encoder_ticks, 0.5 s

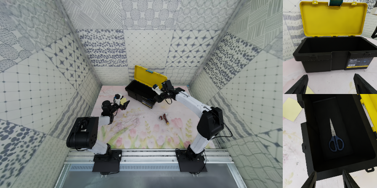R joints 22 105 89 -40 -14 -16, 422 -80 172, 40 43 -81, 69 -72 -5, 45. L joints 0 92 30 55 39 5, 405 201 173, 77 -63 -10, -63 -78 1, 79. Camera -44 61 802, 63 -1 -78, -1 -100 1
2303,3241,3057,1593,1891,1867,45,2053,3096,2391,2674,2491,2109,79

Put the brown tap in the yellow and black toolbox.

2308,3048,2805,1696,1977,1960,45,2053,3097,2391,2674,2491,2109,80
